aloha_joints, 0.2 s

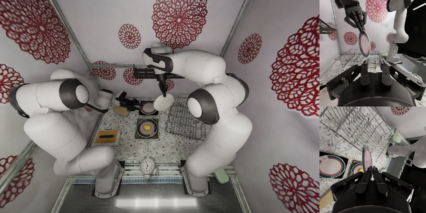R joints 21 9 5 -95 2 76 49, 434 -93 365, -44 -16 -89, -82 -33 47, 5. L joints 11 11 -6 -136 -69 85 98, 403 100 259, -25 -96 -11, -97 24 9, 35. Camera -127 -51 896, 64 -1 -77, -1 -100 0
[0.192, 0.190, -0.099, -2.366, -1.202, 1.492, 1.716, 0.41, 0.361, 0.157, 0.082, -1.655, 0.033, 1.331, 0.852, 0.05]

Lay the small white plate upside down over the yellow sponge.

[0.210, 0.235, -0.096, -2.338, -1.212, 1.436, 1.729, 0.42, 0.374, 0.162, 0.088, -1.660, 0.073, 1.347, 0.938, 0.00]
